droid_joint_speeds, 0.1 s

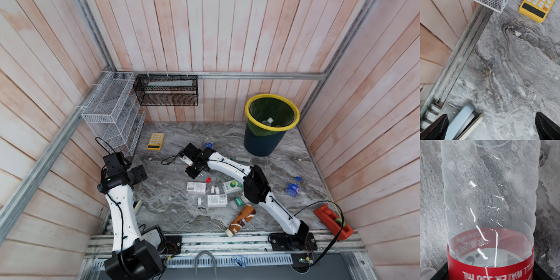R joints 54 148 136 -57 0 0, 352 159 32, 21 28 -93, 80 -60 0, 62. L joints 28 62 57 -54 1 1, 243 428 181, 48 23 -85, 45 -89 2, 90. Camera -110 87 895, 62 -2 -78, -3 -100 1

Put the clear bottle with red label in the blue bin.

[-0.13, -0.71, -0.51, -0.03, 0.06, 0.00, 0.76, 0.00, 0.00, 0.00, 0.00, 0.00, 0.00, 0.00]
